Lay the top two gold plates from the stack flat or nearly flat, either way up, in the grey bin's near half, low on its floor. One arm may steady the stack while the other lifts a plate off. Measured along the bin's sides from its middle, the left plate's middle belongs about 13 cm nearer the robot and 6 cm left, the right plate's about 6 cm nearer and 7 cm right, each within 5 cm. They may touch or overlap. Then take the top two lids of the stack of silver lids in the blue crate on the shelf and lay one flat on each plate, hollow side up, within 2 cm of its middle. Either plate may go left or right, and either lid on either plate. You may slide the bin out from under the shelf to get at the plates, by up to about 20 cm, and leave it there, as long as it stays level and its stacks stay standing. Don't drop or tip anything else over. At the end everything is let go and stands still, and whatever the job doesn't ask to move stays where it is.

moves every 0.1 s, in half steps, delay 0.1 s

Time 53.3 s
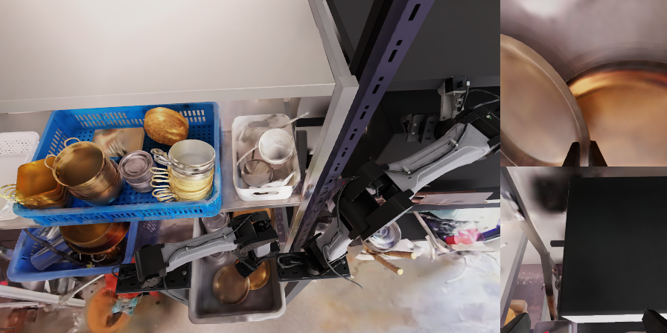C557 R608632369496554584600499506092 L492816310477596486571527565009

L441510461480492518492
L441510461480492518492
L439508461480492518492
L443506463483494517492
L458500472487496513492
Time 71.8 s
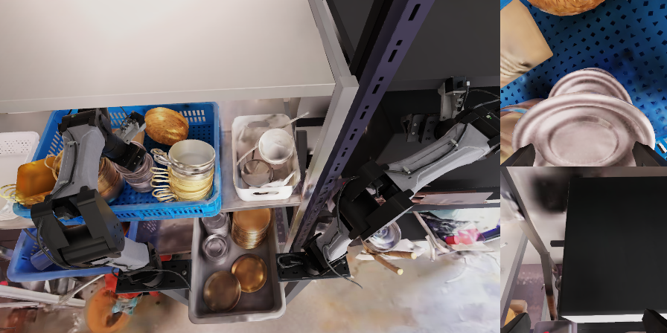C557 R608632369496554584600499506092 L408671363498594533589516458082

L507438466547494494509
L508436453550492496509
L507450442540488499509
L505462438528484500509
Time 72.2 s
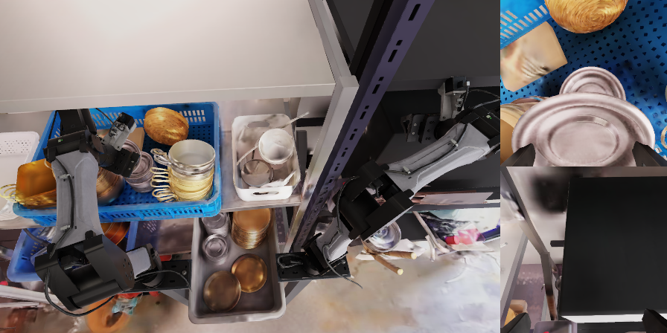C557 R608632369496554584600499506092 L408660356496584554591525467082

L501474436520478502509
L500492454510482499509
L509504445498480496509
L514510433489478493509
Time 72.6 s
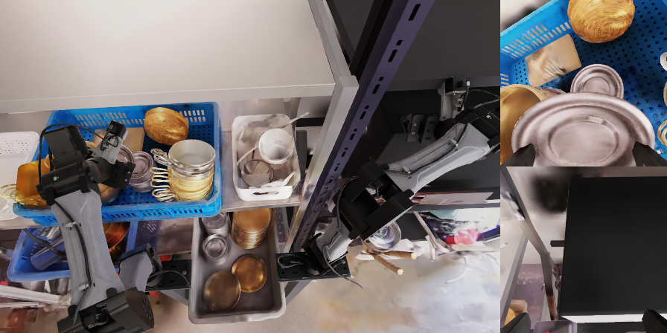C557 R608632369496554584600499506092 L409652347489573567591534478082

L519512413485472493509
L512512425484474495509
L532512432481484490509
L545512442479492486509
